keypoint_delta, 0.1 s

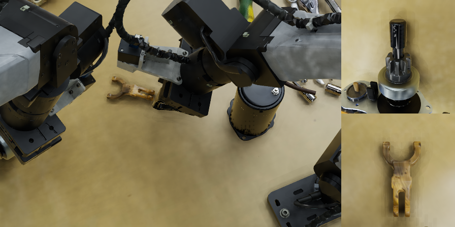R -11 728 329, -53 85 9, 20 2 98, 41. L -221 682 245, -44 89 -4, 61 27 -75, 66. Camera 758, 0 93 38, 100 0 0

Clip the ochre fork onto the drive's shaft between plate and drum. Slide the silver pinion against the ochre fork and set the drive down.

R489507504495497511494495502 L488527503501500504506504498
